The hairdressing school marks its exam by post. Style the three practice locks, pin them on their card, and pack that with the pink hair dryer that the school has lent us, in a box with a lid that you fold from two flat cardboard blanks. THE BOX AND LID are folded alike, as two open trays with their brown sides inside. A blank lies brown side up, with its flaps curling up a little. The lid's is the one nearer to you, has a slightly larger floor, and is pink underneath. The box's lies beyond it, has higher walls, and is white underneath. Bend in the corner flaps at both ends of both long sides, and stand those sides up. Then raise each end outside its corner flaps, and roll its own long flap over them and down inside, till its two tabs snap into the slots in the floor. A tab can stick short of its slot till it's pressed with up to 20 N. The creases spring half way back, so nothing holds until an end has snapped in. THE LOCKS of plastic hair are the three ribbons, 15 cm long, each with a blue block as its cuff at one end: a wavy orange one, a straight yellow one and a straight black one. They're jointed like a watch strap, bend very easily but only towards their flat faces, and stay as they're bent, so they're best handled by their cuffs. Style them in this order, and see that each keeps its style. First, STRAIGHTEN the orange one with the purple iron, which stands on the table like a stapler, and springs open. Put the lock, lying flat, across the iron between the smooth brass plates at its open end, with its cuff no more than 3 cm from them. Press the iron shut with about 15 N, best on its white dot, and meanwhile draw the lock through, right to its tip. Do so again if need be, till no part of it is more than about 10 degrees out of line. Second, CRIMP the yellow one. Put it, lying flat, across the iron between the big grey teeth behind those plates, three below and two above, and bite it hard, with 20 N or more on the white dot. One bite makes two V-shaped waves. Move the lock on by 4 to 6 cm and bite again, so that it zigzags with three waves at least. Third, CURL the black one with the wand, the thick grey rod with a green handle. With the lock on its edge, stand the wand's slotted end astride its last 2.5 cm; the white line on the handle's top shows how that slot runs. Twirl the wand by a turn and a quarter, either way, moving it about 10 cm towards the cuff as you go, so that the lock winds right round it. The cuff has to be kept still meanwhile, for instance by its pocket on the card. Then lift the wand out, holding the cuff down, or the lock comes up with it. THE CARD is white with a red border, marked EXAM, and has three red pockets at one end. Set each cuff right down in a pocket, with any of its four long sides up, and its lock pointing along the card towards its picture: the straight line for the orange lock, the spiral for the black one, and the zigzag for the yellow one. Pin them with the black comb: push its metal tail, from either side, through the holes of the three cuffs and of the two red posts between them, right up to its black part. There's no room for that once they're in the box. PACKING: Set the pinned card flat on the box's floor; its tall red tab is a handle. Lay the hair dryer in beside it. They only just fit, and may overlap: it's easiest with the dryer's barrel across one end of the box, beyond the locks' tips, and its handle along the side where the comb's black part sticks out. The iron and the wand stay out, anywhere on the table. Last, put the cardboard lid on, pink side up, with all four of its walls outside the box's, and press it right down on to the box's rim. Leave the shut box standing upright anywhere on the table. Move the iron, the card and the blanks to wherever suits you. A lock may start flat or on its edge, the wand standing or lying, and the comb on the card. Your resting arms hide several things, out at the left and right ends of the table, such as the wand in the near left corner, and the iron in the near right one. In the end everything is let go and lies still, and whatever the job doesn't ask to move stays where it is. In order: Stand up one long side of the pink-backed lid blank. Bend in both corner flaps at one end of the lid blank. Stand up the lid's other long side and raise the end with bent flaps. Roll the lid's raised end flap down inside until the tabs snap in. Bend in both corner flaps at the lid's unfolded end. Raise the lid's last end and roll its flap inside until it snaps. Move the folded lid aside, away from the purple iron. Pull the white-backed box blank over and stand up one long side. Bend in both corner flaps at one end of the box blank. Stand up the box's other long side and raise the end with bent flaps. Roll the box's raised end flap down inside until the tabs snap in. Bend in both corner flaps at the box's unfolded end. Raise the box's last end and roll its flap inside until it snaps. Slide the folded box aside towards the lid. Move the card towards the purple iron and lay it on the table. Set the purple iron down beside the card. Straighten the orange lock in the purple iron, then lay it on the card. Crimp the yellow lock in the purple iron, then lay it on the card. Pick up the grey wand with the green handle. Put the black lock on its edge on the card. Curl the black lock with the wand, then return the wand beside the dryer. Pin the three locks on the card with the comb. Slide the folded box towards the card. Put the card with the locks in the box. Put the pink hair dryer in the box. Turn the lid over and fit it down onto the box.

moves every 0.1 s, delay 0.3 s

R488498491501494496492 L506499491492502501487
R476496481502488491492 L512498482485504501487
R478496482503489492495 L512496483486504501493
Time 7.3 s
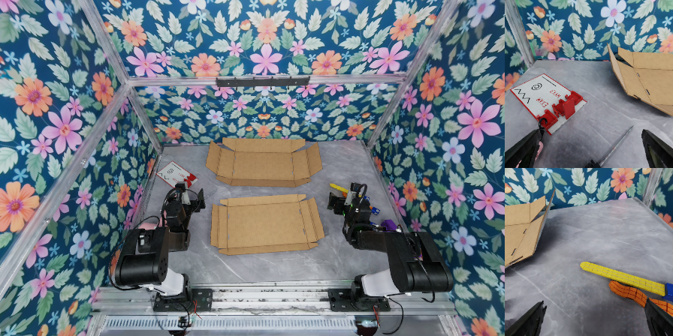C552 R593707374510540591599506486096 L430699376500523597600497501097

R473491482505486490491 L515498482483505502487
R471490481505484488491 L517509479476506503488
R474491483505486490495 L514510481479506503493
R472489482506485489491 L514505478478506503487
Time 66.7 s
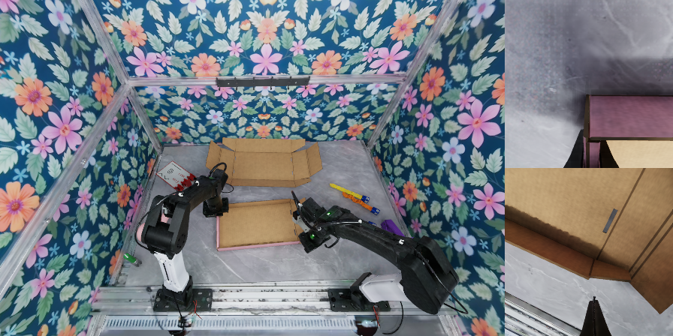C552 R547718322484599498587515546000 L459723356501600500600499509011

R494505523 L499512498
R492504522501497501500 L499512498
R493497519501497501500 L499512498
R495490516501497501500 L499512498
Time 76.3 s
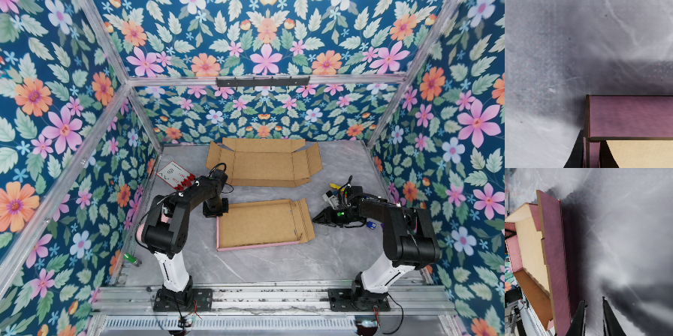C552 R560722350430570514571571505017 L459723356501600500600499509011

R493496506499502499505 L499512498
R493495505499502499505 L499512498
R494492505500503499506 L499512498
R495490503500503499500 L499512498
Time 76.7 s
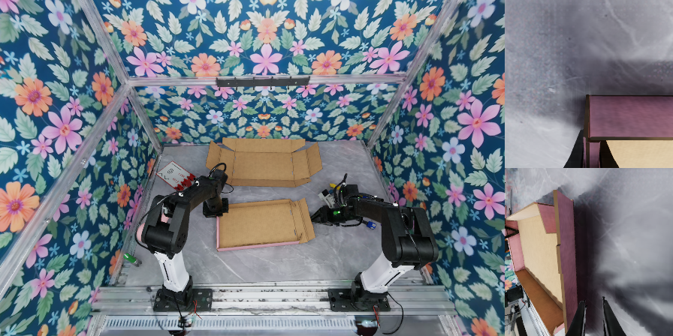C552 R557721351429569513570571506019 L459723356501600500600499509011

R494488503500503500505 L499512498
R493487502 L499512498
R492488502 L499512498
R491488502 L498512498
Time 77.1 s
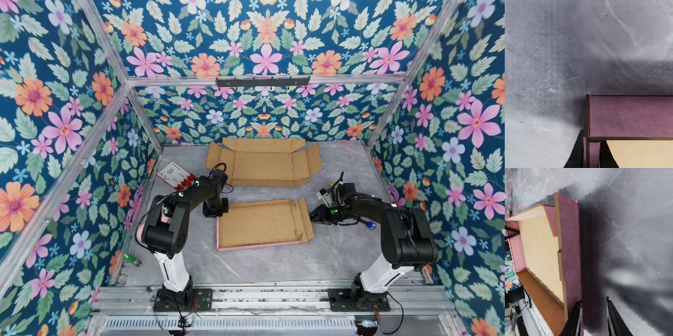C552 R555720351430570513571570506026 L459723356501600500600499509011

R489490502500502500505 L499512498
R489491502500502500505 L499512498
R488492502500502500505 L499512498
R488493502 L499512498
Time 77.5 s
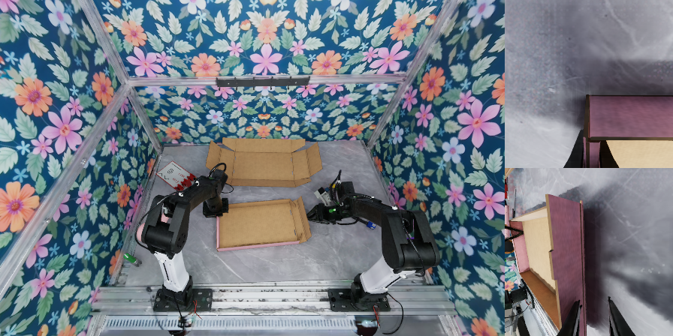C552 R552717351430570513571570505029 L459723356501600500600499509011

R487494502 L499512498
R487495503501503501500 L499512498
R487497503501503501500 L499512498
R487498503501503501500 L499512498
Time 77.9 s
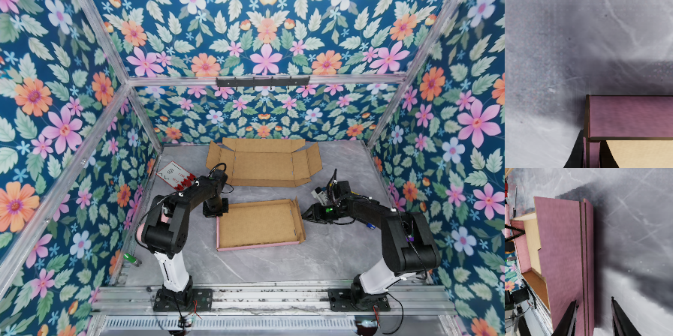C552 R548716350430571512572570505034 L459723356501600500600499509011

R488500502502503501500 L499512498
R489501502502503500500 L499512498
R489503501501503500500 L499512498
R490504501501503500500 L499512498
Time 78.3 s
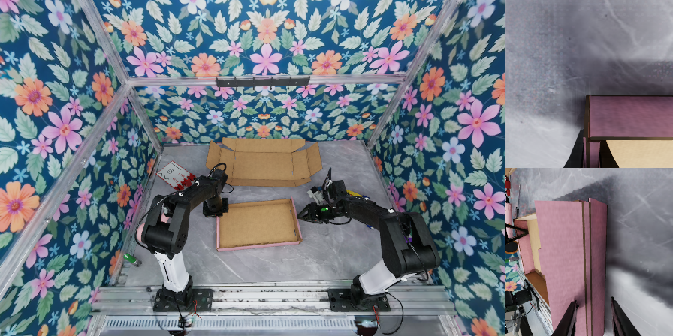C552 R544715350430570512571570505034 L459723356501600500600499509011

R490505501501503499500 L499512498
R490507500501503498500 L499512498
R492508500501503494500 L499512498
R494510499501503491500 L499512498
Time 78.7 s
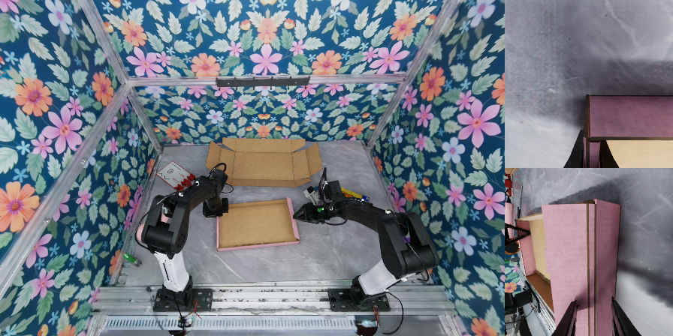C552 R541716351430570513571570506034 L459723356501600500600499509011

R498511500501504484500 L499512498
R501511501501504479500 L499512498
R502511501502504475495 L499512498
R503511501502504473495 L499512498
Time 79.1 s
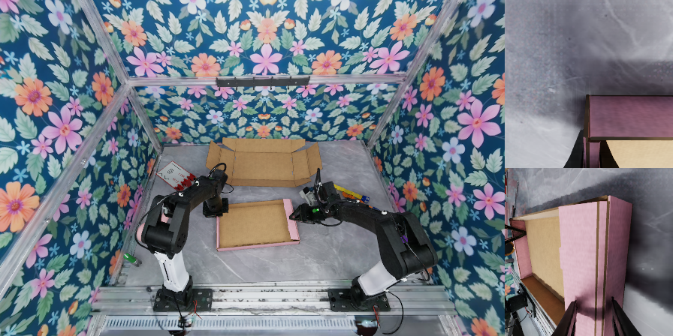C552 R538717350435575514576565507034 L459723356501600500600499509011

R504512500502504473494 L499512498
R504513500502504473500 L499512498
R505515500501504473495 L499512498
R505516500501504472500 L499512498
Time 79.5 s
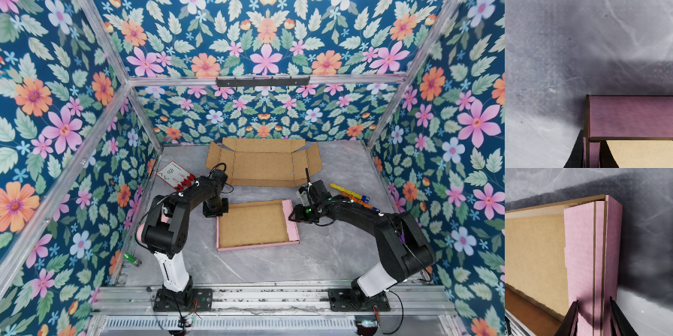C552 R538719351460590517591539509029 L458723356501600500600499509011

R506517500501504472495 L499512498
R506518500502504472500 L499512498
R506516500501504481500 L499512498
R505514499500504489500 L499512498
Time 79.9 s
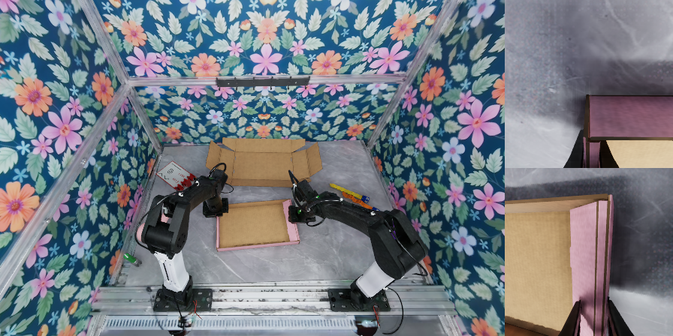C552 R538720351486597520599512510024 L458723356501600500600499509011

R505511499499504495500 L499512498
R504510499499504497500 L499512498
R504510499499503497500 L499512498
R504510499499503497500 L499512498
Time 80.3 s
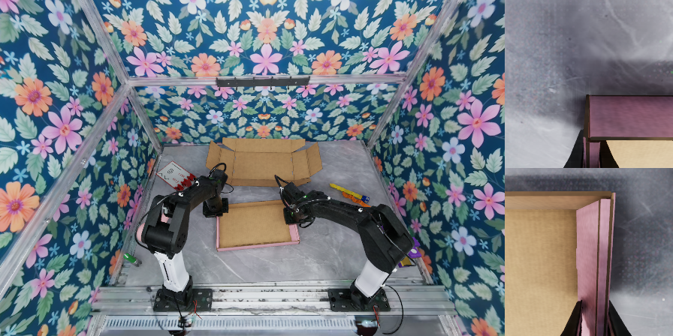C552 R538722351496598521599502510023 L458723356501600500600499509011

R504510498499503497500 L499512498
R504510498499503497500 L499512498
R504510498499503497500 L499512498
R504510498499503497500 L499512498
R504510498499503497500 L499512498
R504509499499503498500 L499512498
R503507499 L499512498
R503504499 L499512498
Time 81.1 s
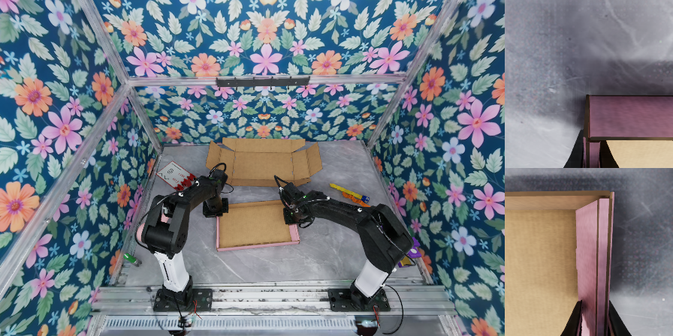C552 R538723351498598521600501508023 L458723356501600500600499509011

R503502499 L499512498
R503502499 L499512498
R503502499 L499512498
R503502499 L499512498
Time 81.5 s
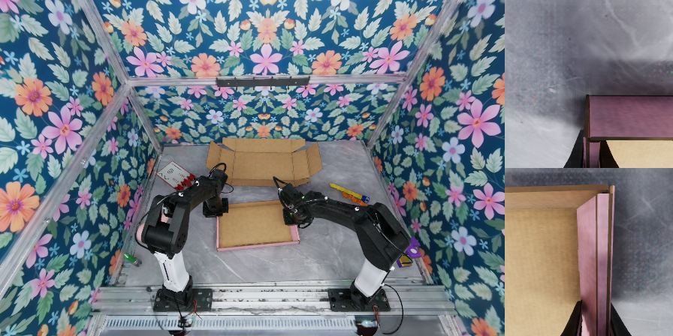C552 R539724351498598521600500507023 L458723356501600500600499509011

R503502499 L499512498
R503502499 L499512498
R503502499 L499512498
R503502499 L499512498
R502501499 L499512498
R502500499 L499512498
R502500499 L499512498
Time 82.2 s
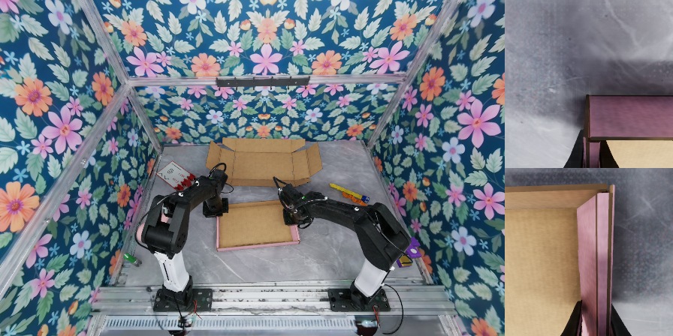C552 R539724351498598521600500507023 L458723356501600500600499509011

R502500499 L499512498
R503500499499500499487 L499512498
R503500500499500499487 L499512498
R502500500499499500482 L499512498
R499500500499498501487 L499512498
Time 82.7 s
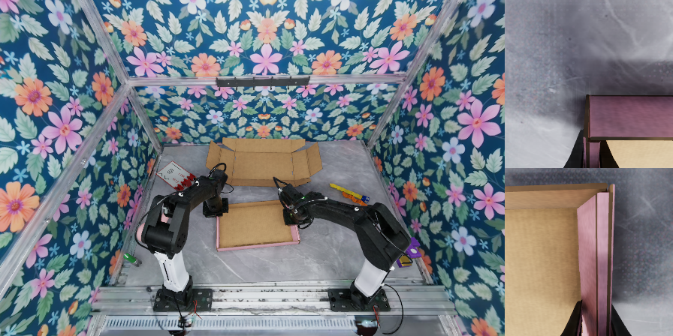C552 R539724351499598521600499506018 L458723356501600500600499509011

R498500500499498501491 L499512498
R497500499499498501491 L499512498
R497500499499498501491 L499512498
R497500499 L499512498
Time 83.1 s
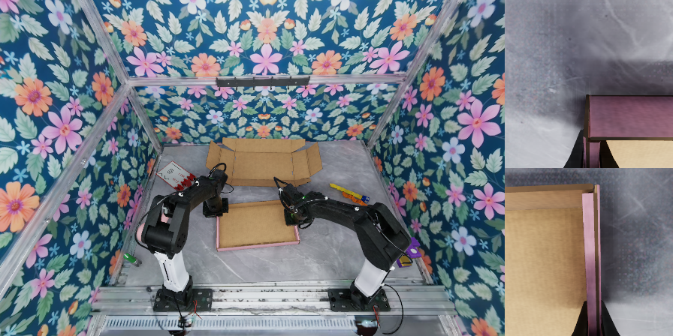C552 R540724351501598521600498506010 L458723356501600500600499509011

R498500500 L499512498
R498500500 L499512498
R498500500 L499512498
R497499499 L499512498
R497500499 L499512498
R498500500 L499512498
L499512498
R498500500 L499512498
R497500500 L499512498
R498500500 L499512498
R498499500 L499512498
R498499500 L499512498
R498500500 L499512498
R498500500 L499512498
R498499500 L499510498499501501514
R498500500 L499508498499501501506
R498500500 L499506498499501501520
R497499500 L499501498499501501512
R497500500 L500499494508501501509
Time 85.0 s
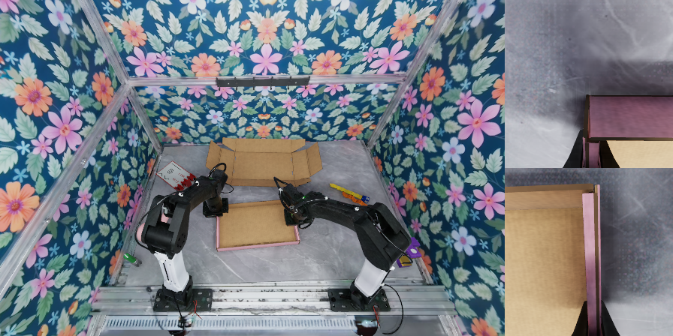C552 R540724351501598521600498506010 L459724357501600501600499509020

R498500500 L502498490515501501500
R498499500 L502497485522500502500
R498499500 L503496485525500503500
R497499500 L503494491527498503500
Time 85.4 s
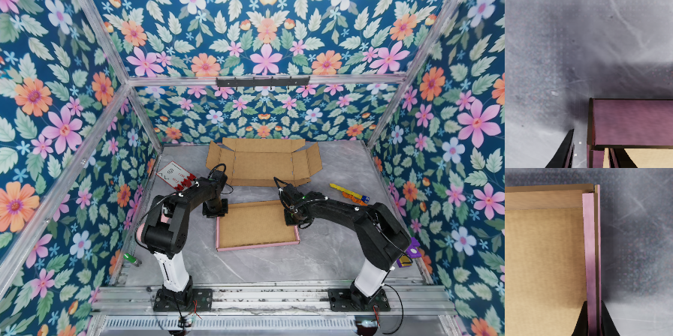C552 R540724351501598521600498506010 L458724354500600509600499508031

R498500500 L502493495529497503500
R498500500 L502491496530496503500
R498500500 L502491497529496502500
R498500500 L501491501522496501500
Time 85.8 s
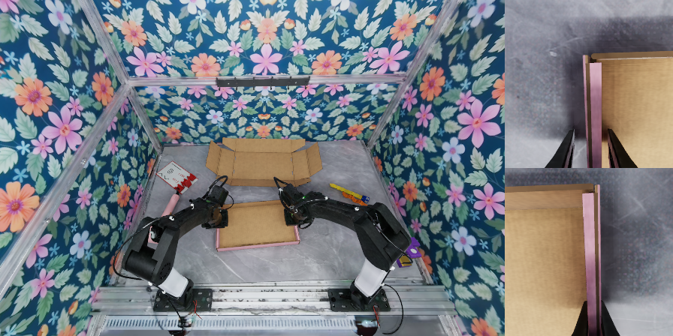C552 R540724351501598521600498506010 L459724346498595532600500505031

R498500500 L500490504520495501500
R498500500 L500490505519495500500
R497499500 L500489502520496500500
R497499500 L500489502518496500500
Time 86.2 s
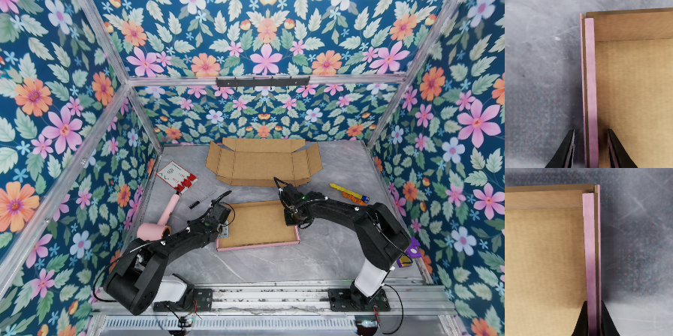C552 R540724351501598521600498506010 L459724343496588547600501506031

R498500500 L500490503517496500500
L500492504517496499500
L500493504515496499500
R498499499 L500493505512497499500
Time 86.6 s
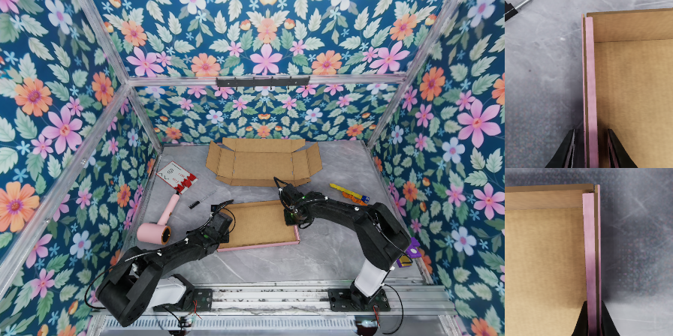C552 R540724351500598521600498506010 L459724341495581558600502506031

R498499499 L500493505508497499500
L500493505506497499500
L499494504505498499500
L500494504505498499500
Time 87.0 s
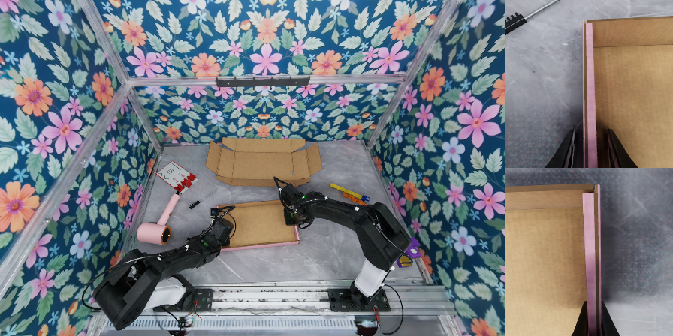C552 R540724351500598521600498507010 L460723341494575566600502507031

L500494504505498499500
L500494504504498499500
L500494504504498499500
L500494504504498499500
L500494504504498499500
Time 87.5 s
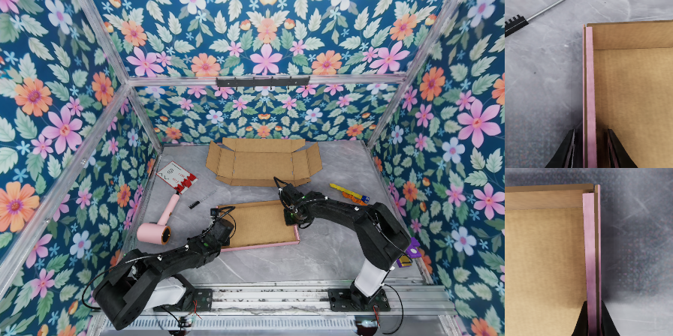C552 R540724351500598521600499507010 L460723341494575566600502507031

L500494504504498499500
L500495504504498499500
L501495503504499499500
L501496502503499499500
L500497501
L500498501
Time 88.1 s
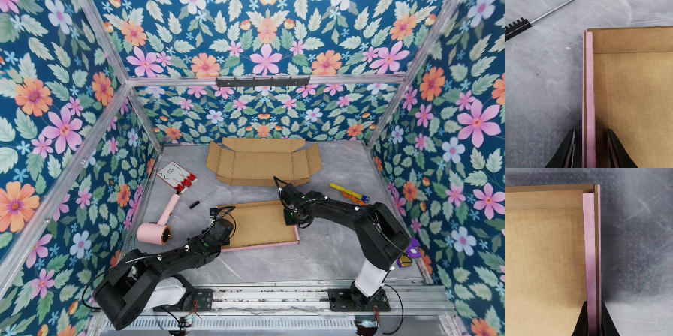C552 R539724351499598520600499507010 L459722342493573568600501509031

hold
L500499501501500499491
L500499501501500499491
L500499501501500499495
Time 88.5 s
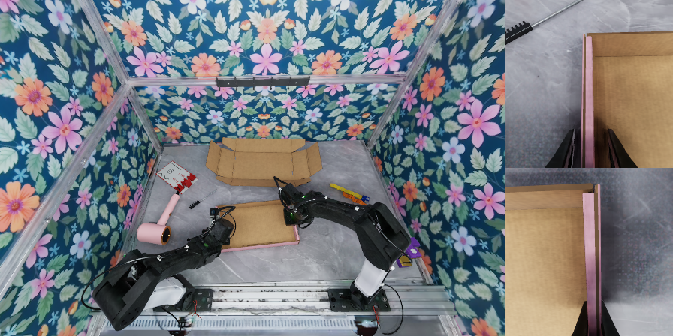C552 R539724351499598520600499507010 L459722342493573568600501509031

hold
hold
hold
L501500500500501500491
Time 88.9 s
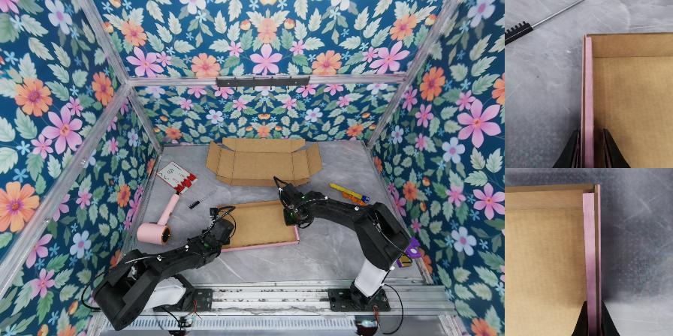C552 R539724351499598520600499507010 L459722342493573568600501509023

L501500500500501500491
L501500500500501500494
hold
hold
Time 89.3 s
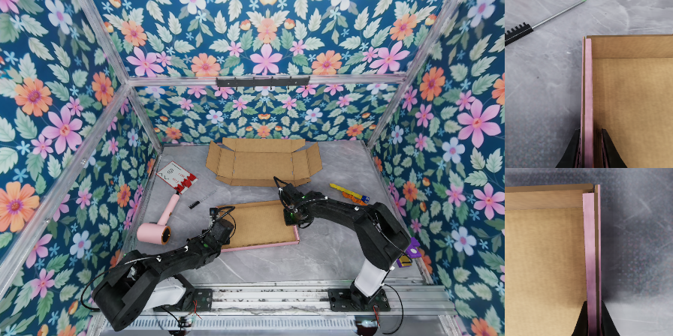C552 R539724351499598520600499507010 L459722342493572569600500509015

hold
L502500500499501500495
L502500500499501500495
L502501499
L502500500
L502500500
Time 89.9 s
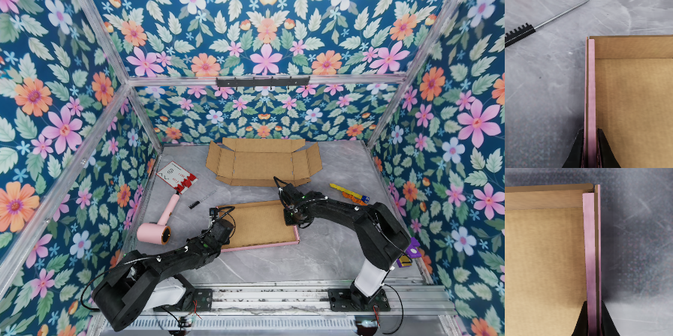C552 R540724351499598520600499507010 L459722342493572569599501510011

L502500500
L502501499
L502500500
L502501499
L502500500
L502500500
L502500500499501500489
L503500499499501500489
L503500499499501500490
L502501500
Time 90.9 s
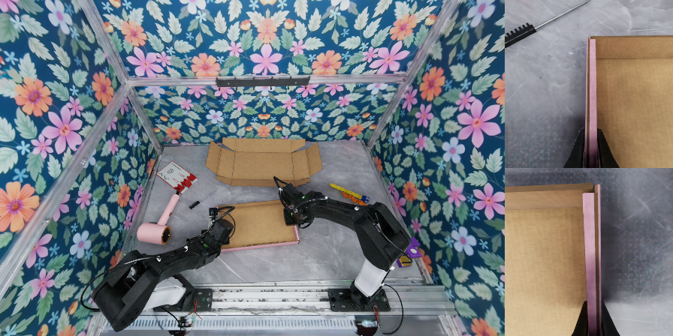C552 R540724351499598520600499507010 L459722342493572569599500510011

L502501500
L502500500
L502500500
L502500500
L502501500
L502500500
L502500500
L502500500
L502500500
L502500500
L502500500
L502500500
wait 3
R500500500500500500514
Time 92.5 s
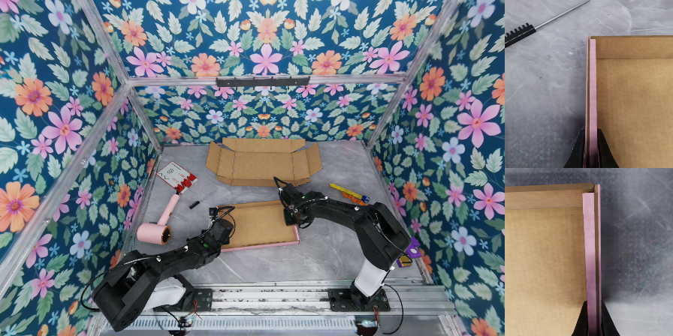C552 R540724351500598520600499507010 L459722342493572569600501510011

R500500500500500500507
R500500500500500500505
hold
hold
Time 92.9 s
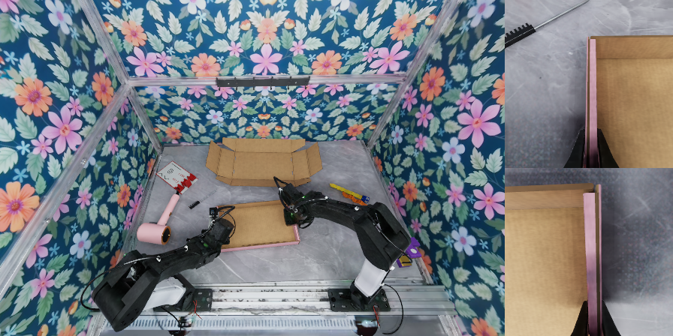C552 R540724350499598520600499507019 L460722342494573568600500509011

hold
hold
R499500501501500500515
R500500502501500500515
R500500502501500500509
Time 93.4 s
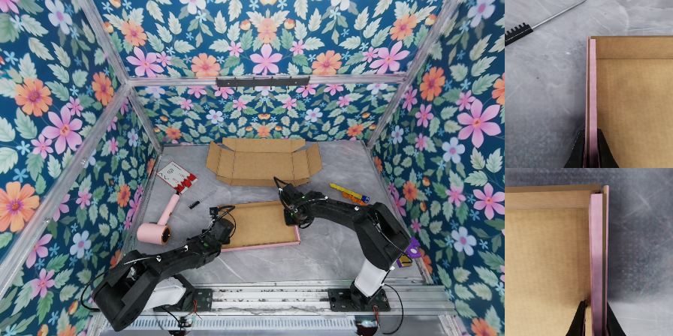C552 R540724350500598519600499507020 L460722342494573568600500509011

hold
hold
hold
R500490499
